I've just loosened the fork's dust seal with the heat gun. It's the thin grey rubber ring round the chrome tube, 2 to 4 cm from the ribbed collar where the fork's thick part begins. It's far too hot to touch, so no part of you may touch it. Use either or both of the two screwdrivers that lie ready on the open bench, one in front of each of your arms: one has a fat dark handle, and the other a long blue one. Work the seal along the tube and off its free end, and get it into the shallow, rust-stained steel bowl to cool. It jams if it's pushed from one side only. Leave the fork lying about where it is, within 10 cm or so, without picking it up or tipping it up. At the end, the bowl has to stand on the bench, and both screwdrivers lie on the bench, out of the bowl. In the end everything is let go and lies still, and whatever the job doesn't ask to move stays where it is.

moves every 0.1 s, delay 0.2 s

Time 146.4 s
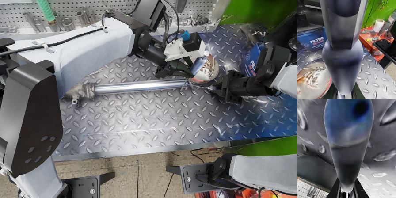C568 R567636311467587536482532407021 L536600308590538477470512405021

R500485491505511503490 L484490492497497500490
R499482492506512503490 L487489493498498500490
R499479493507514502490 L490489493
R500478494506515502490 L490489493
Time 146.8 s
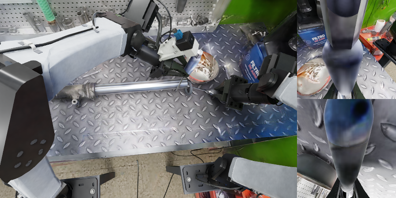C568 R567634307468586541475534409021 L534600308590538478472511405021

R502478496505516501490 L490490493
R502480496504516500490 L490489493
R503484496503515499490 L492491494
R503487497502513498490 L496495496
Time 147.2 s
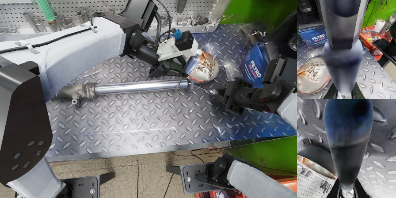C568 R566628304472582550464539415021 L532598308590538479473511404021

R504489497501512498490 L498500497
R505490497501512498490 L499503498
R506490498501511498490 L500502499
R506491499501510498490
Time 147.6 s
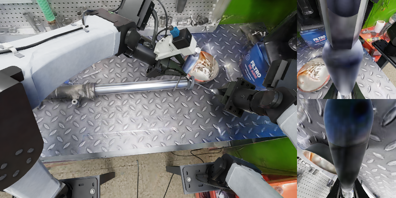C568 R565625303476581553457540419021 L531597307590538480474511404021

R505491499501509498490
R506493500501508497490
R506495501501507497490
R507497501501506498490
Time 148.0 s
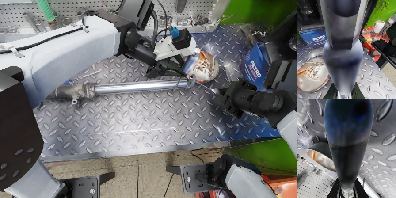C568 R564623302479581555452541422021 L531597306590537479474511404021

R507497501501505498490
R507496501501504497490
R507495502501504497490
R506496502501503498490
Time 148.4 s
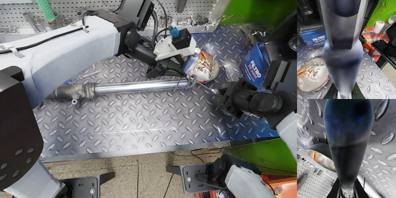C568 R564623302480581555451540422021 L531597306590537479473511404021

R504497502
R503497502
R502496502
R501496502
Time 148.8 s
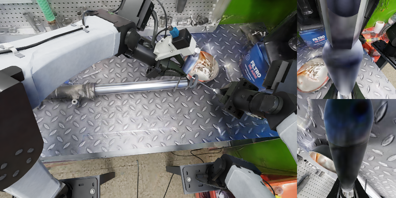C568 R565623302483582555450541424021 L531597306590537479474510404021

R501497502
R501497502
R500497502
R500497502
R500497502
R500497502
R500498502
R500499501
hold
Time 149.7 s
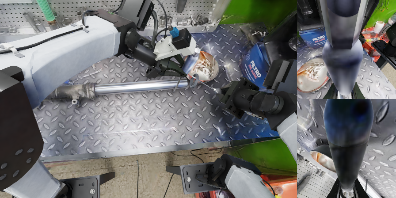C568 R566622302483581555450541424021 L531597306590537479474510404021

hold
R502499502500501499490
R505499503
R510498508500503498490
R514499512499503497490
R520499516498505495490
R524499518498506494490
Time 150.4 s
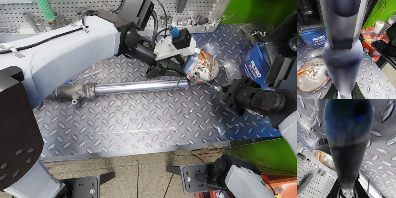C568 R567621304485581556450542425021 L531597306590537479474510404021

R526499519498507493490
R528499518498507493490
R527499517497507493490
R527499517497507493490
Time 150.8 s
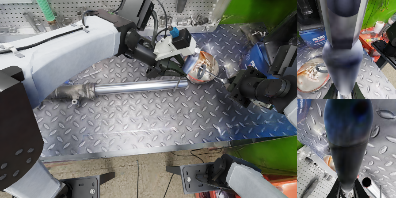C568 R574619311492583556449545427021 L531597306590537479474510404021

R523500515496506491490
R520501511494506489490
R514503506491505486490
R509504503489504485490
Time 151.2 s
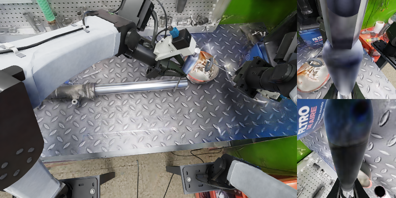C568 R581618316502584554448547428021 L531597306590537479474510404021

R505505499487503483490
R506505498487503482490
R506505499487503481490
R506505499487504480490
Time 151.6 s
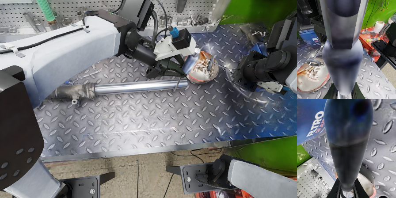C568 R581617318514588545455546423021 L531597306590537479474510404021

R505505500488504482490
R505505500490504483490
R504505501492504486490
R502506501493504488490
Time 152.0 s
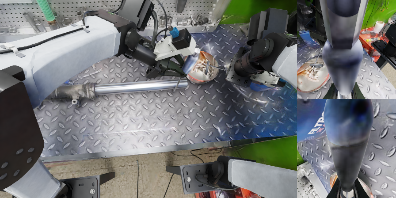C568 R579618319528590534463543418021 L531597306590537479474510404021

R500507502495504491490
R499508502496503492490
R500506500497503494490
R501507500497503494490
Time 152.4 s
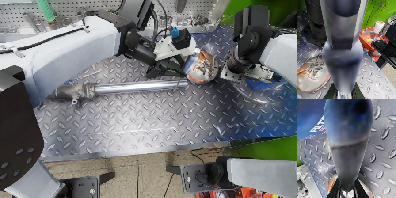C568 R578619321535589530465542416021 L531597306590537479474510404021

R501507500497503494490
R500508499496502495490
R501509499496502495490
R502509499497502495490
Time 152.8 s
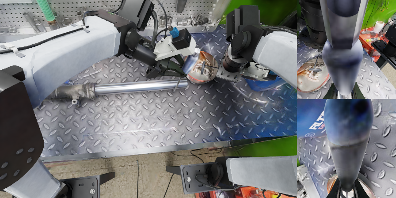C568 R576620322537588529465542416021 L531597306590537479474510404021

R502509498497501495490
R503509497497501496490
R504507497498501496490
R504507497498501496490
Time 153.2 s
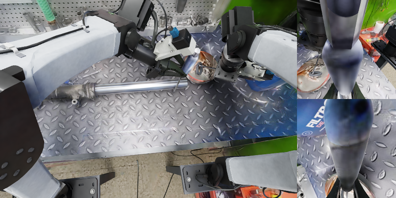C568 R576621323538588528466541416021 L531597306590537479474510404021

R504507496497501496490
R504507495497501496490
R503507496497501496490
R503506496497501497490
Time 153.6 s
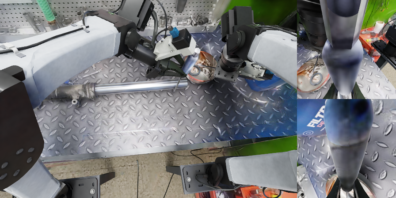C568 R576621323538588528466542416021 L531597306590537479474510404021

R502505496
R501504496
R500503497
R500503497
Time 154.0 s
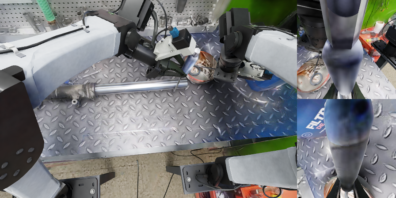C568 R577622323541587526466541415021 L531597306590537479474510404021

R500503497
R500503497
R500503497
R500502498
hold
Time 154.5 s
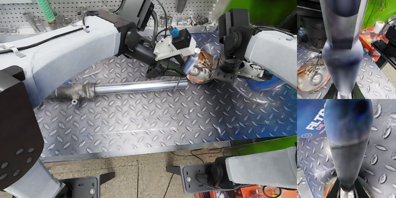C568 R577623322542587526466541415021 L531597306590537479474510404021

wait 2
L500499501
L499499502
L499499504500499499490
L498499507
L498498509501498499490
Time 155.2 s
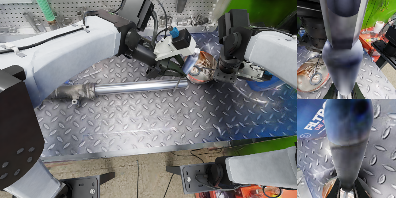C568 R577623322542587526466541415021 L531597307590537479474509404021

L498498510
L498497510
L498496510502498499490
L497496511503498499490
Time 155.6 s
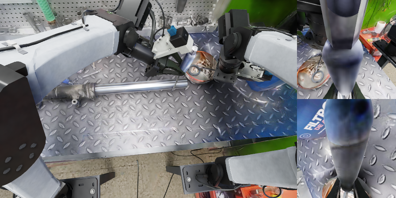C568 R577623322542587525466541415021 L530598309591537480475509403021

L496496512503498499490
L496496514503498499490
L496496515504498499490
L496496514504498499490
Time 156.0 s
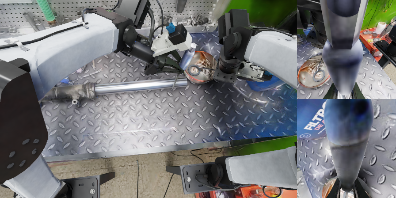C568 R577623322542587525466541415021 L529598311591537481477508403021

L496496513504498499490
L496497512504498500490
L496497513504498500490
L496497514504498500490
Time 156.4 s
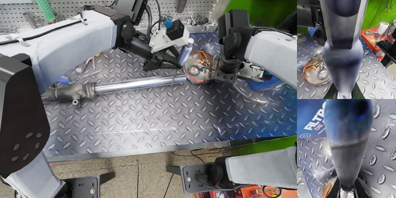C568 R577623322541587525466541415021 L528598314592536483479509403021

L495497514504497500490
L495498513504497500490
L495498513504498500490
L497498512504498500490
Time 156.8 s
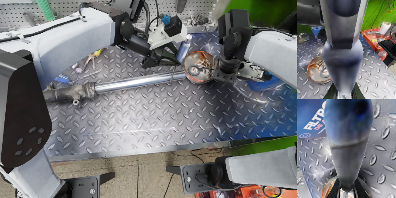C568 R577623322541587525466541415021 L527597317592536485480509402021

L497498511504498500490
L498497508504499500490
L499497506504499500490
L499497506504499500490
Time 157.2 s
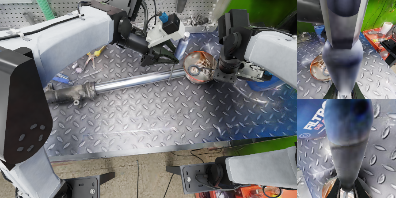C568 R577623322541587525466541415021 L527598318592536486481509402021

L498497506503499500490
L498497505503499500490
L499497505503499500490
L499498504503499500490
L500498503
L500499502
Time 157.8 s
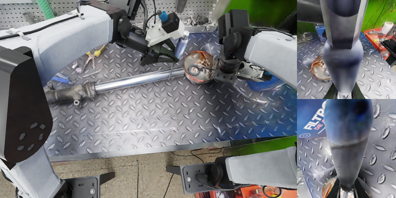C568 R577623322541587525466541415021 L526597319592536487482511402021

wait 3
R500496500501500501490 L500498498
R500491500502500502490 L501497496
R499480500503500504490 L501494495499499500490
R499468502505499506490 L501491494497497500490
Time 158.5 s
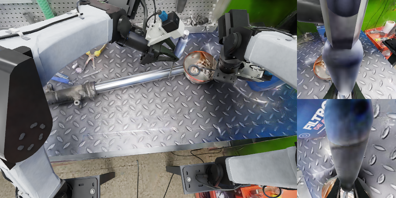C568 R577623321541588525466539415021 L526597320592536488483512402021

R499456505505497509490 L500484497491492500490
R497450507504494511490 L498478499486488500490
R491462499500489514490 L495474500481484501490
R485475492497486516490 L492473501478482501490
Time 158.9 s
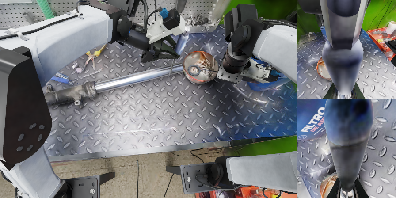C568 R576618318535591520463533413021 L527596322593536492487511401021

R477487482495484518490 L489478501476481501490
R473492478496484518490 L488484500474481501490
R477491485500487514490 L491492497478486501490
R477498480499488515490 L490494496479486500490
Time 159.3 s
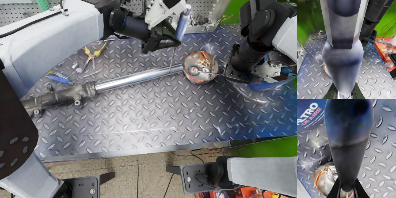C568 R572614312516598513469517407021 L524587327593536505507495400021

R475505473497488516490 L489494496480486500490
R477505473496490515490 L489493495482487500490
R477510476498490516490 L488493495483486500490
R477517478499490517490 L487495494482485500490
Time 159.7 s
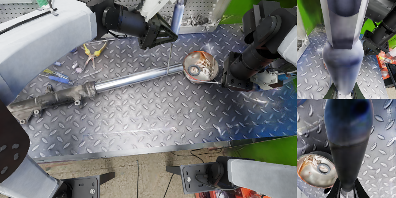C568 R565616304501600508476508403021 L521586329592538512521479404021

R480517480499491515490 L488497494483487500490
R483522489501491514490 L486499494483486500490
R486527495502492514490 L485502493482486500490
R489526495501493512490 L486503492484487499490
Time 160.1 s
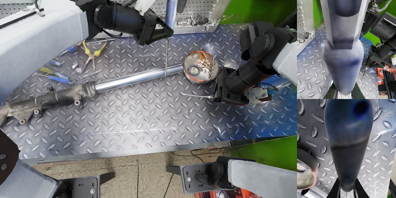C568 R560624297487599502482500402021 L517585330590540519533467412021

R491528496500494509490 L484504492483485499490
R492529499501496507490 L481507491481483500490
R494526499501497505490 L478510491479481500490
R495522497500498504490 L476512491478480500490
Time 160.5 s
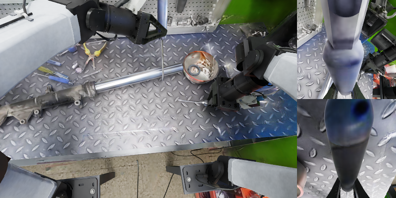C568 R558632296480598502486499401021 L513586331587543525544457421021

R497514499501498503490 L475515489477479499490
R497510500501498503490 L474517487477479499490
R497505501501499503490 L474519485477479500490
R497503501501499503490 L473519484477479500490
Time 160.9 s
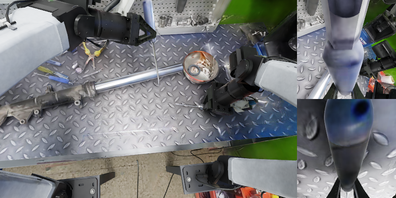C568 R558640295479598501487498401021 L504590330580550534559443443021

R497502501502499503526 L473519482477479500490
R497501501502499503526 L473520481478479499490
R497501501501499502521 L473520480478479499490
R498501500 L473521479478479500490
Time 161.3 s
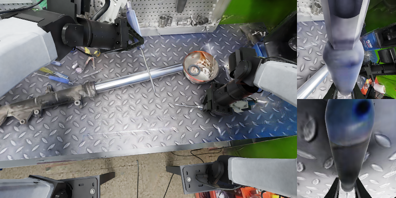C568 R557640295478598501487498401045 L495595327572557539569435469021

R498498500 L474522477478478500490
R498496500 L474522476478478500490
R499485500 L474522475478478500490
R500475501 L474522475478478500490
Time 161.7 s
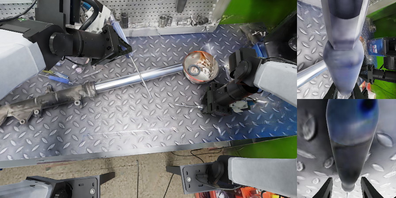C568 R557640295477597501488499401046 L486600321563566541573432497021

R501460506504500500500 L476521475480479500490
R502450514507500500500 L478520475481480500490
R502454514507500499500 L483517477484484500490
R501460513507499499500 L482518475483483500490
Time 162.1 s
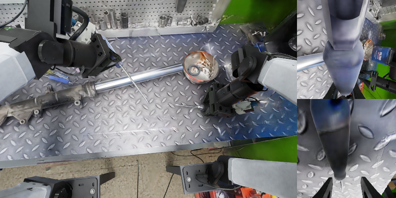C568 R556634292476597497488493401046 L480604316556573540572433521021

R501462510506499499500 L481520472482481500490
R501471509505499499500 L479521469480479500490
R501479510506500499500 L480520468479478500490
R500487507504500499500 L481520468479478500490
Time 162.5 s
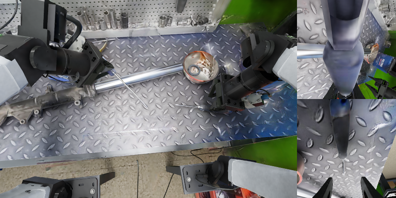C568 R557623294476597499488496401046 L473608310549579536566439545021

R500489505504500500500 L482520467479478500490
R500488506504500500500 L482521466478477501490
R500489506504500500500 L484521465478477501490
R501490505504500499500 L485523465479477501490
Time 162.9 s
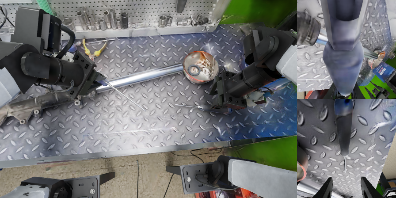C568 R557622294476597499488496401046 L468612301542586529555450568021

R500494503 L486524465479477501490
R500497501 L487525464478477501490
L489525463478477501490
L491526462478476502490
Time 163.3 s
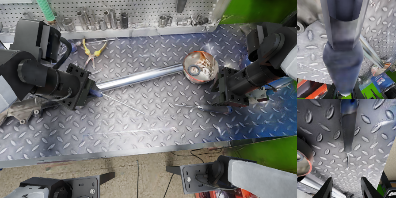C568 R557619296476597503488500401046 L464616293536591521539465585021

L492526462478476502490
L494527462478476502490
L496527461477477502490
L497529463479480502490
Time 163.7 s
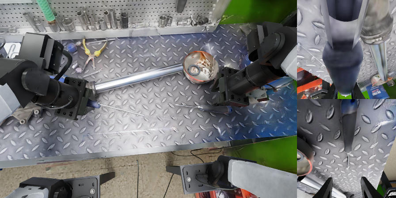C568 R557619296476597503488500401046 L462622285533594512520481596021

L498532467482483502490
L499536473486488502490
L500538479489492502490
L499535481490495502490
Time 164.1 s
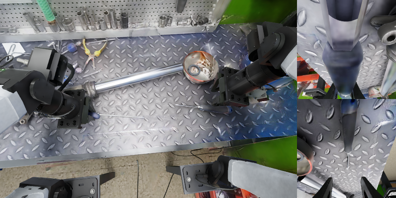C568 R557619296476597503488500401046 L462627279531595504505494600021

L499531479491497502490
L499524480492498502490
L499520481492499502490
L499516481492499502526
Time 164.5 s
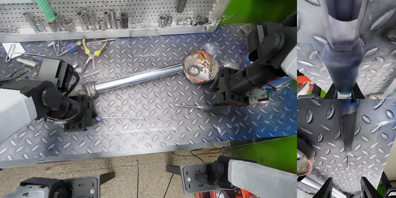C568 R557619296476597503488500401046 L462635279532595504500496600021

L499514482493499502526
L499512481493499502520
L499512481493499502500
L499512480493499502500
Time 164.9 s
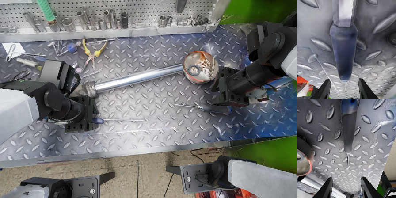C568 R557619296476597503488500401046 L462636279532595503500496600046

L499512480493499502500
L499509485494499502500
L499505492496499502500
L500503495
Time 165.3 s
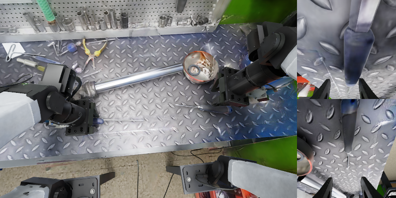C568 R557619296476597503488500401046 L462638276531595500500500600046

L499503496
L499499496
L499494498
L500481499
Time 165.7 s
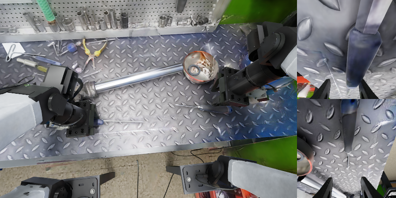C568 R557619296476597503488500401046 L462639275530595499499502600046

L500468504
L501459512506500499500
L502459517508500499500
L502465515507500499500
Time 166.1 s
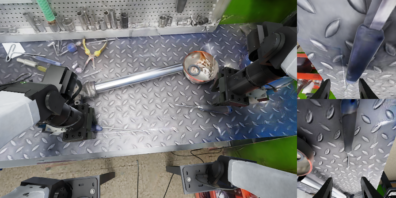C568 R557619296476597503488500401046 L462635270529595492499509600046

L502471513506500499500
L502474512506500499500
L501478511506501499500
L501480511506501499500
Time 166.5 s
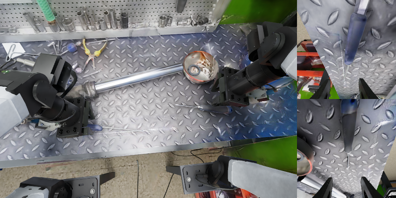C568 R557619296476597503488500401046 L462626272529595493499508600046

L501480510506501499500
L501480510506501499500
L501479511507501499500
L502479511506501499500
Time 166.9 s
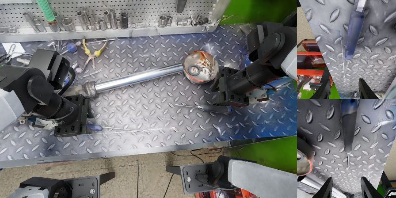C568 R557619296476597503488500401046 L462623272529595493499508600046

L501482510506501499500
L501485510506501499500
L501488509506501499500
L501488509506501499500
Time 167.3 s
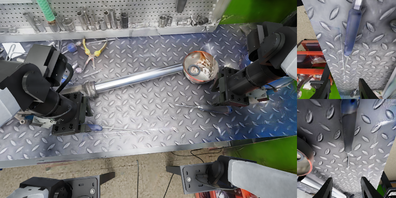C568 R557619296476597503488500401046 L462621273529595493499507600046

L501488509506501499500
L501488509506501499500
L501490507505500499500
L501495504
L500498501
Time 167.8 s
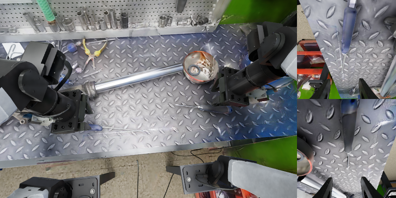C568 R557619296476597503488500401046 L462619274530595497499503600046

hold
hold
hold
hold
